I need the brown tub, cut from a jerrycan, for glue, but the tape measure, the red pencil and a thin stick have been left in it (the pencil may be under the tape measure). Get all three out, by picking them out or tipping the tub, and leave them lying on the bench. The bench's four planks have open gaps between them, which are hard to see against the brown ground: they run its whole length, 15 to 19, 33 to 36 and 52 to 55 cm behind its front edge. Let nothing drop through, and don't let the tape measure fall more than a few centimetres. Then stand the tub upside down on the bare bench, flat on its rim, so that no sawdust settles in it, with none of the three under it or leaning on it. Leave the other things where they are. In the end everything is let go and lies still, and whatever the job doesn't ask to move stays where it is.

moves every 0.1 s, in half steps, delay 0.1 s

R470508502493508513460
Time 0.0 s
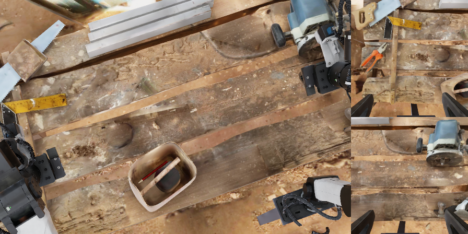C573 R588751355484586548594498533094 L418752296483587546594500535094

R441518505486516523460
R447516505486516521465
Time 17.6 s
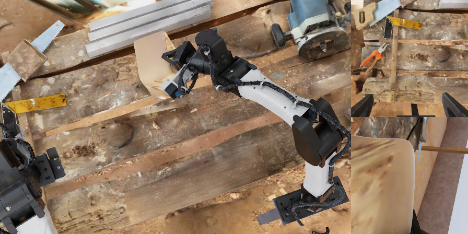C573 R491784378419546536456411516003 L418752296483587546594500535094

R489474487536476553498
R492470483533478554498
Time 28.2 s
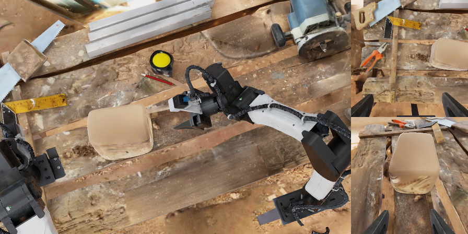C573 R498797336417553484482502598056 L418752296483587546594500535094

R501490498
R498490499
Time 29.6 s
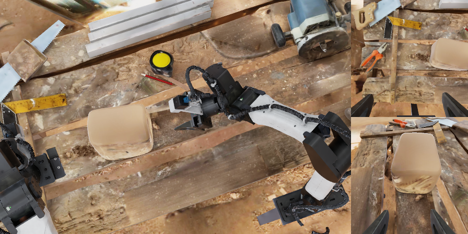C573 R498796336417553484482501598056 L418752296483587546594500535094

hold
hold
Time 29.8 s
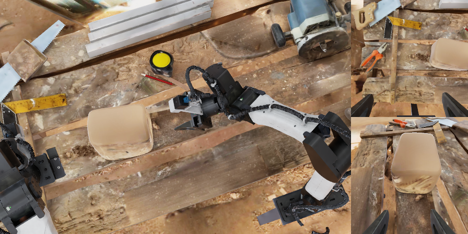C573 R498796336417553484482501598056 L418752296483587546594500535094

done
